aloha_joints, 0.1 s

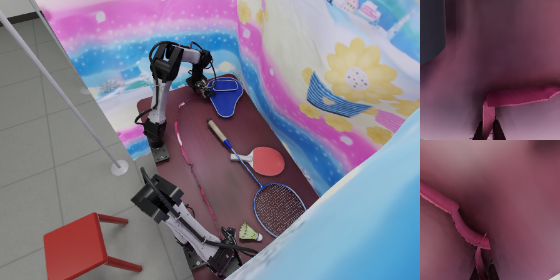R joints -60 64 24 -42 -5 -112, 93 -363 18, 16 -7 -99, 78 -60 16, 6. L joints 38 121 84 -50 -9 110, 299 499 16, -7 16 -98, -95 -31 1, 6. Camera 17 -389 956, 20 49 -85, 92 -39 0
[0.655, 2.120, 1.464, -0.876, -0.163, 1.924, 0.07, -1.056, 1.116, 0.417, -0.742, -0.095, -1.956, 0.06]

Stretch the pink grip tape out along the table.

[0.659, 2.118, 1.460, -0.876, -0.163, 1.920, 0.24, -1.056, 1.116, 0.417, -0.742, -0.095, -1.956, 0.24]
